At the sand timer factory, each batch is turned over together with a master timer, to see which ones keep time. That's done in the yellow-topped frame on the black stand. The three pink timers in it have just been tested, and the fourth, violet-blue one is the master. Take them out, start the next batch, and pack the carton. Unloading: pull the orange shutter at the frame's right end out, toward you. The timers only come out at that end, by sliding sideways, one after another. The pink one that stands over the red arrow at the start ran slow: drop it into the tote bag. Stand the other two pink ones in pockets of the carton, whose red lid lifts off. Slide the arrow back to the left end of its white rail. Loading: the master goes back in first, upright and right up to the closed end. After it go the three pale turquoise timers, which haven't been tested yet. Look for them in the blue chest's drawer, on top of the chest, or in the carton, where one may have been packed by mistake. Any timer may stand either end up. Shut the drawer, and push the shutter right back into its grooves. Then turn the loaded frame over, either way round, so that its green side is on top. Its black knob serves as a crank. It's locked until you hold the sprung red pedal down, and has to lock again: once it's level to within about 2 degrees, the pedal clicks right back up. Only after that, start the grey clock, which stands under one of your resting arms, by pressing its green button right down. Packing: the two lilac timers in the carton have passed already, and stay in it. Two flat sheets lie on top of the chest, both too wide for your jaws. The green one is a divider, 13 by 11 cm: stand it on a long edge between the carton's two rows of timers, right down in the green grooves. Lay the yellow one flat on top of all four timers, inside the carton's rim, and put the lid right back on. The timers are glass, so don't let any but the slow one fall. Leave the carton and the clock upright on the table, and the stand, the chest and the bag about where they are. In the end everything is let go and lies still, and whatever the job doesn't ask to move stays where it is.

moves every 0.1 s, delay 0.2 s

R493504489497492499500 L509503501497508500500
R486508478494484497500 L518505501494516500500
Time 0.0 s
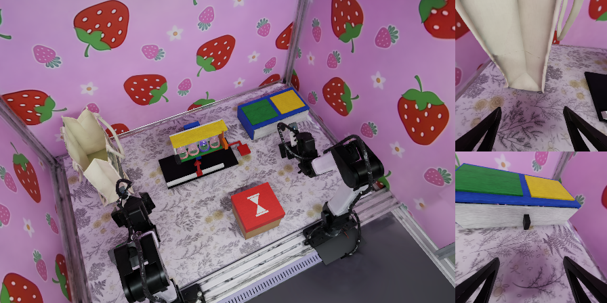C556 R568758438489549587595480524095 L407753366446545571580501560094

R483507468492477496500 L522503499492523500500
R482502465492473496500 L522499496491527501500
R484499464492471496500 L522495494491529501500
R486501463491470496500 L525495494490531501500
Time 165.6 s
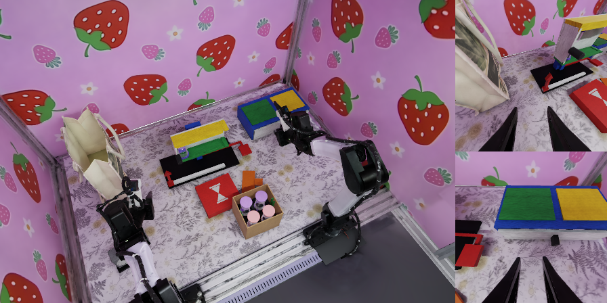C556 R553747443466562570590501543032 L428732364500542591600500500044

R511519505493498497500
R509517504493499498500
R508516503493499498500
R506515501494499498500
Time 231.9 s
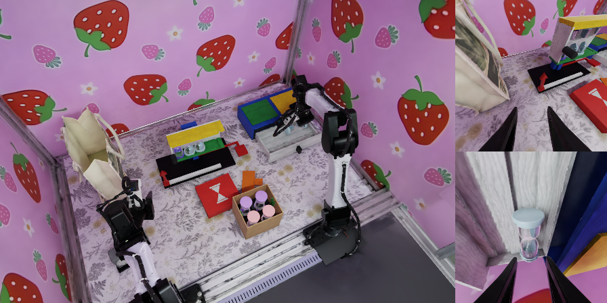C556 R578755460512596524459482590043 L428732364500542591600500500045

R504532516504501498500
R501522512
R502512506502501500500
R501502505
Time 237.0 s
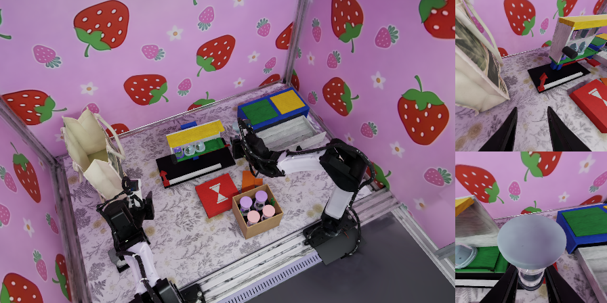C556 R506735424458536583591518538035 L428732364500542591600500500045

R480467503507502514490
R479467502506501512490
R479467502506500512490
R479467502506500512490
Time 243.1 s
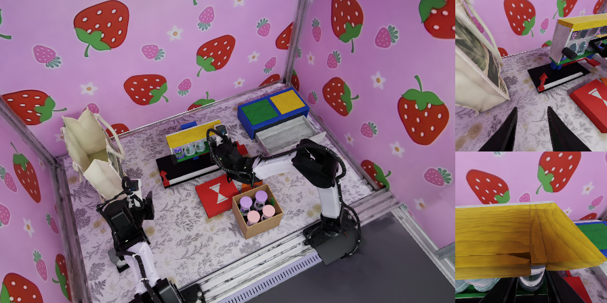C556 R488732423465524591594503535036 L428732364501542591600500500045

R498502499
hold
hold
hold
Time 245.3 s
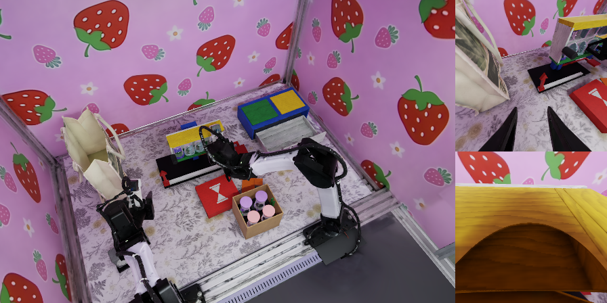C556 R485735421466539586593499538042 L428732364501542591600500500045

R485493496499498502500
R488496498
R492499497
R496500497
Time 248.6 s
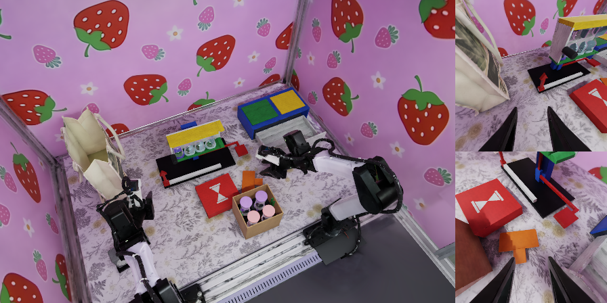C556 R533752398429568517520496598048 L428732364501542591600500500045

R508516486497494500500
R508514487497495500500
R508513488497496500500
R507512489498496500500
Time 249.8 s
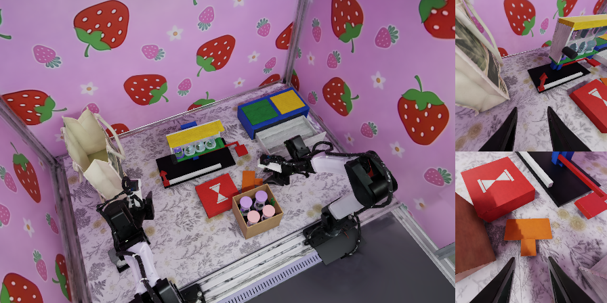C556 R536761394430571507510500599048 L428732364501542591600500500045

R504503494
R502501497
hold
hold
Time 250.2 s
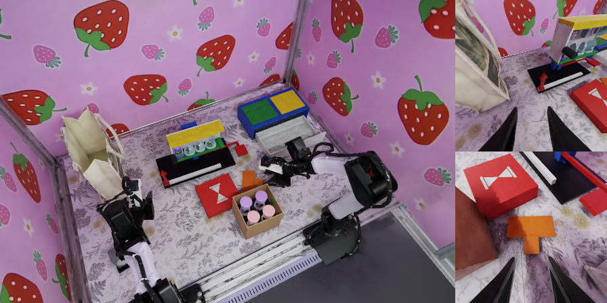C556 R537762392430571505509501600048 L428732364501542591600500500045

hold
hold
hold
R490503507503502502500
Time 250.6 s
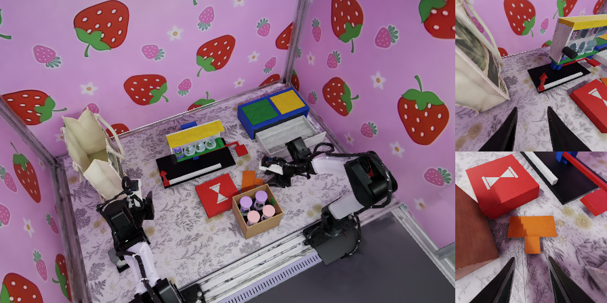C556 R537762392430571505508502600048 L428732364501542591600500500045

R479507514505504504500
R475516510503503502500
R475523505500502500500
R486517502499502499500
R494511501499502498500
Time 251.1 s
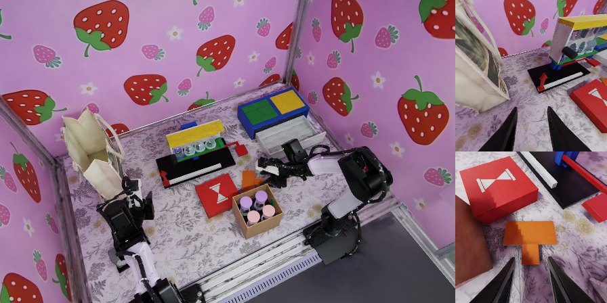C556 R532765393428569506508500600048 L428732364501542591600500500045

R498504503
R499504502
R499504502
R499504502
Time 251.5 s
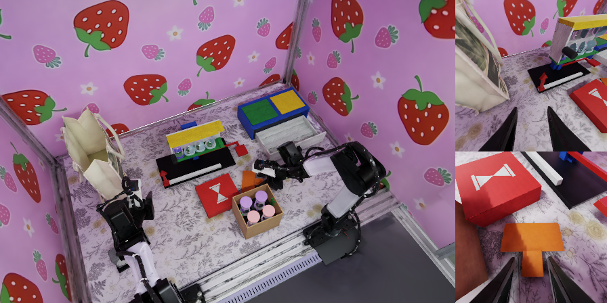C556 R530768392428569505508502600048 L428732364501542591600500500045

R499504502500501498492
R499504502500501498492
R499504502500501498484
R499502502500501499484
R499500502500501500484
R499499502500501500484
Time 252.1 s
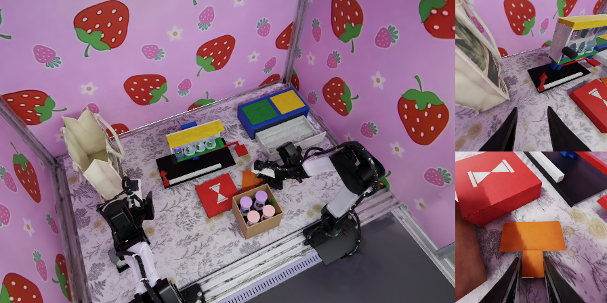C556 R530769392429570505509502600033 L428732364501542591600500500045

R499499501500500500492
R499499501501500500492
R500486498495502501492
R501474494489505501490
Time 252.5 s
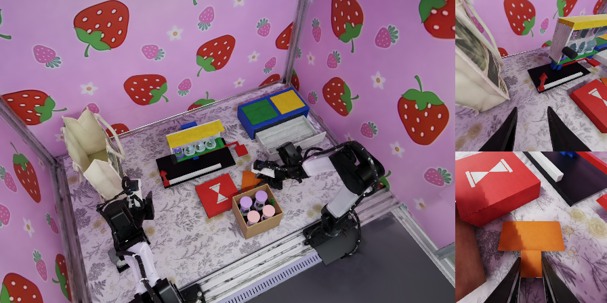C556 R530769393429570505509502600030 L428732364501542591600500500045

R499466498485510506490
R496464502483513511490
R496471501479515513490
R498475502477516513490
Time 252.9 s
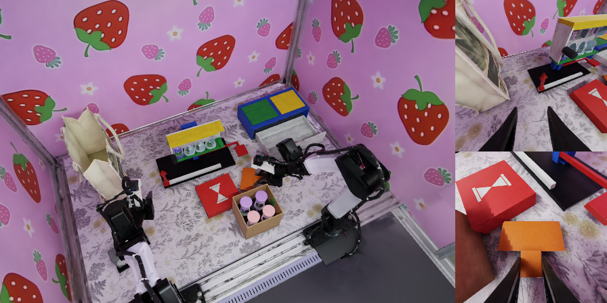C556 R529763393428569505515508598030 L428732364501542591600500500045

R497472503478516514490
R496469505479516515490
R496468505480516516490
R496468506481516516490
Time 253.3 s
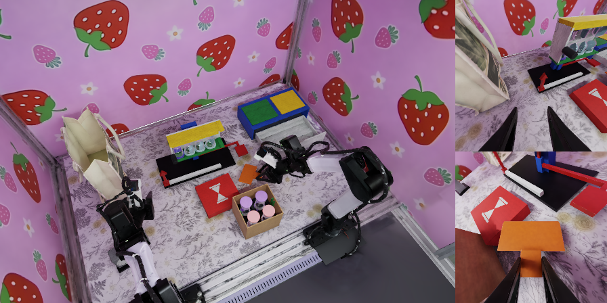C556 R529758394423563505530530590030 L428732364501542591600500500045

R497468506481516517490
R498471505481516516490
R500474504481516516490
R500475504481516515490
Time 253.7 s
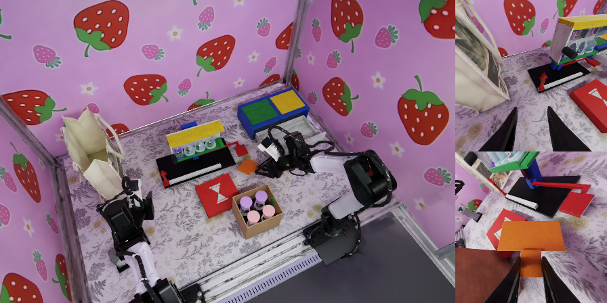C556 R528751397417554508541550576030 L428732364501542591600500500045

R501475504481516516490
R501474505482516516490
R501475505482517516490
R500474506483517516490
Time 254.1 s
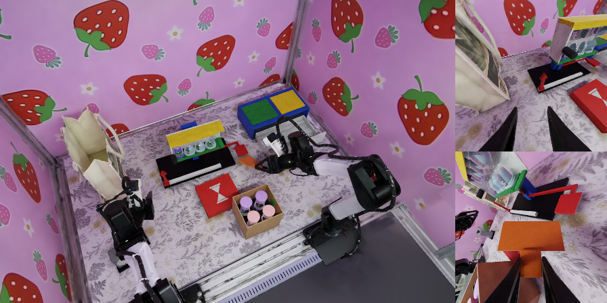C556 R528746398413546514545569557030 L428732364501542591600500500045

R498475508483518516490
R496477509484519516490
R492479509484519516490
R488479508484519516490
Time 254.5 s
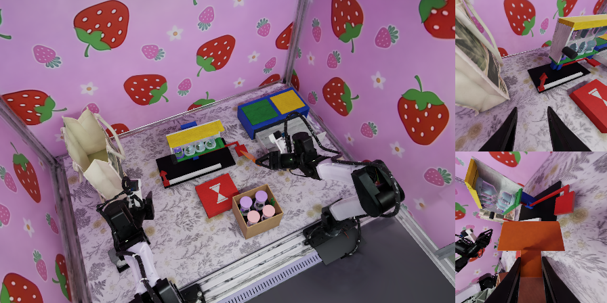C556 R528741400410538521544584533030 L428732364501542591600500500045

R484478509484519516490
R482478510483520516490
R481479511482520515490
R481481512481520514490
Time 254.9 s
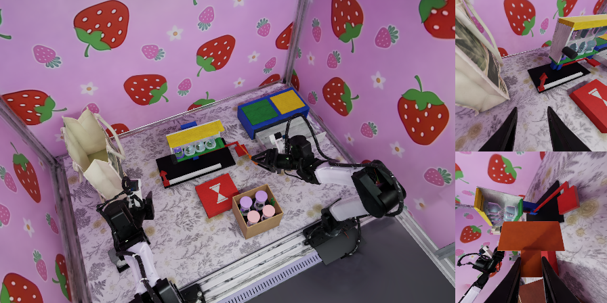C556 R523738400410532529536593510030 L428732364501542591600500500045

R481478514483520514490
R479472515485520515490
R476470514489517514490
R477472512492513512490
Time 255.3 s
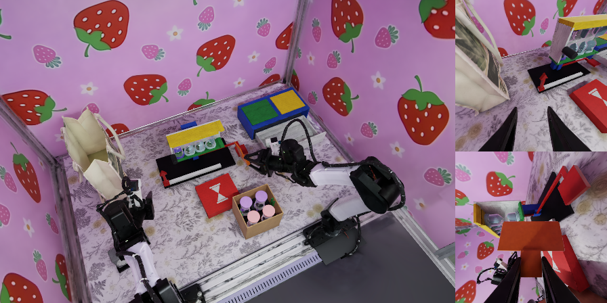C556 R516736400412531536527595484030 L428732364501542591600500500045

R480475511496510510490
R484480510499507508490
R486484508502505506490
R487485507503503505490
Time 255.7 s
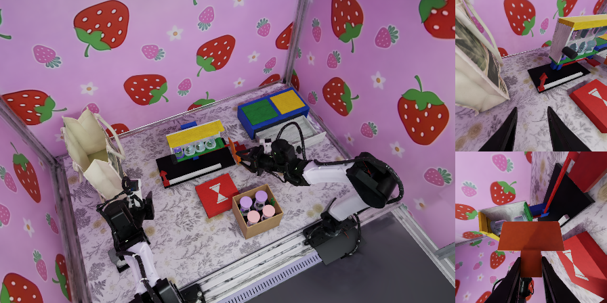C556 R508732401414529541518594471030 L428732364501542591600500500045

R488485507504502505490
R489483507505502505490
R490483506505502505490
R489484505505501504490
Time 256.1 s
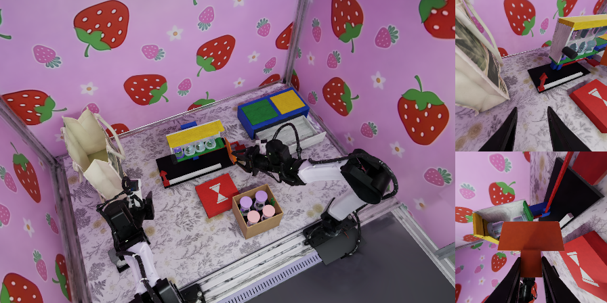C556 R504733401414529542517593468030 L428732364501542591600500500045

R490483505505501504490
R493484505505501504490
R496485505505501504490
R498486505505501504490
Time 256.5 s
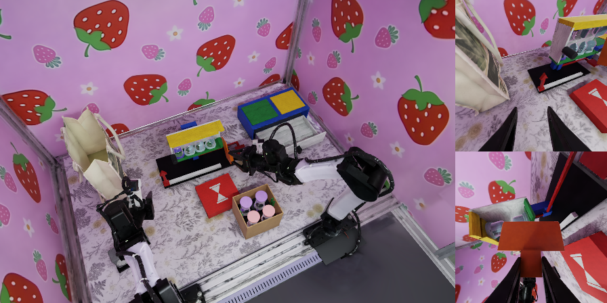C556 R501732401414529542516594469030 L428732364501542591600500500045

R498486505505501504490
R498485505505501504490
R498485505505501504490
R499487505504501503490
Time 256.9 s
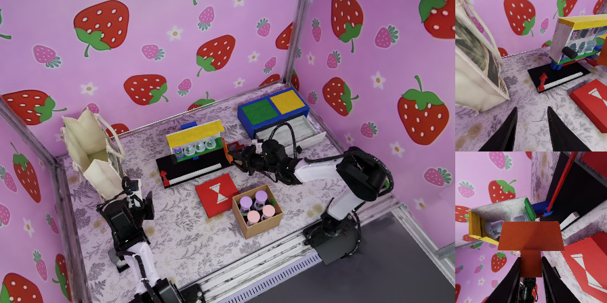C556 R501732401414529542516594469030 L428732364501542591600500500045

R499489503504501502490
R500493502503501501490
R501497501
R501498500
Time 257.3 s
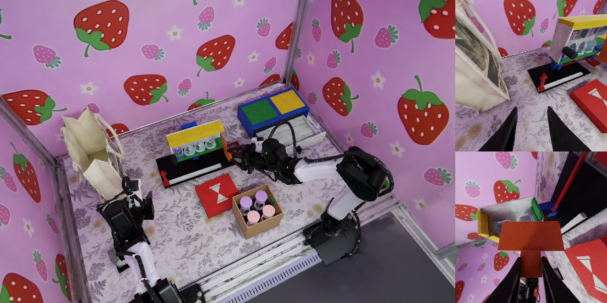C556 R500730402413525543513595471030 L428732364501542591600500500045

hold
hold
hold
R501489498501500501490
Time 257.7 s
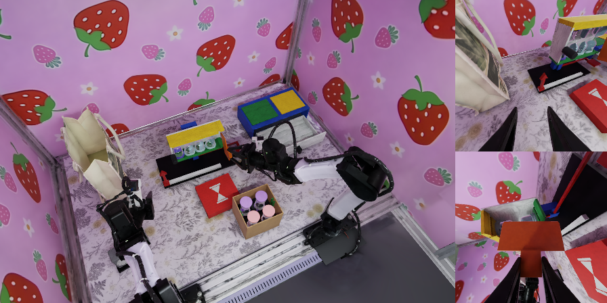C556 R501729403414524544513595473030 L428732364501542591600500500045

R502479498
R502470497502500502490
R501468496502499501490
R501481497
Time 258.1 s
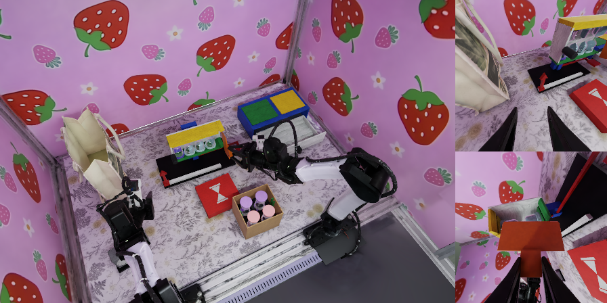C556 R501725403413522545511596474030 L428732364501542591600500500045

R499482498
R498484499503499503490
R497484499504499504490
R497484499504499504490
